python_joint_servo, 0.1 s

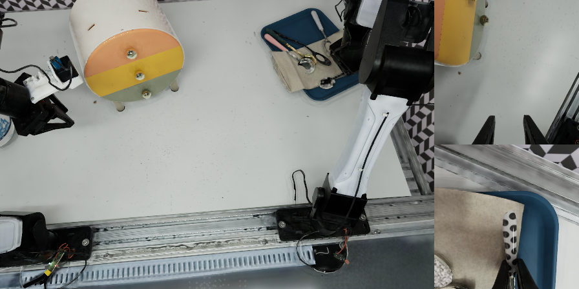R joints -18 122 86 -44 12 48, 406 -473 20, 9 -26 -96, -92 -39 2, 11. L joints -7 68 63 -69 21 52, 224 217 185, 19 -39 -90, -89 -46 1, 31. Camera -109 -67 713, 42 -3 -91, -9 -100 -1
right.servo_j([-0.309, 2.132, 1.509, -0.763, 0.213, 0.843])
right.gripper.move(0.011)
left.servo_j([-0.127, 1.191, 1.098, -1.211, 0.362, 0.914])
left.gripper.move(0.031)

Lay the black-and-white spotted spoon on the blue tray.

right.servo_j([-0.305, 2.136, 1.513, -0.738, 0.221, 0.837])
right.gripper.move(0.004)
left.gripper.move(0.030)
